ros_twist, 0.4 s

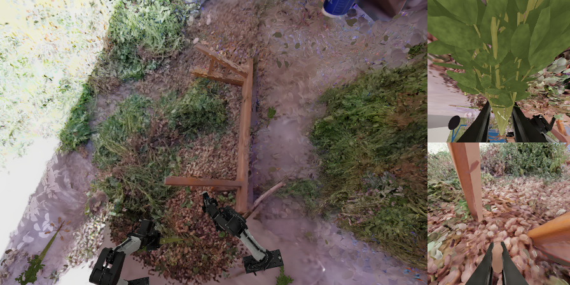R 420 -105 64, 86 28 -42, 31 -95 0, 11. L 204 187 78, -8 -41 -91, 99 -15 -2, 32. Camera 70 -101 1520, 44 -8 -89, -18 -98 0

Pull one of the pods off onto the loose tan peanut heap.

right_twist: {linear: {x: 0.002, y: 0.000, z: 0.002}, angular: {x: 0.00, y: -0.01, z: 0.00}}
right_gripper: {position: 0.013}
left_twist: {linear: {x: -0.001, y: -0.001, z: 0.000}, angular: {x: 0.00, y: 0.00, z: 0.00}}
left_gripper: {position: 0.000}
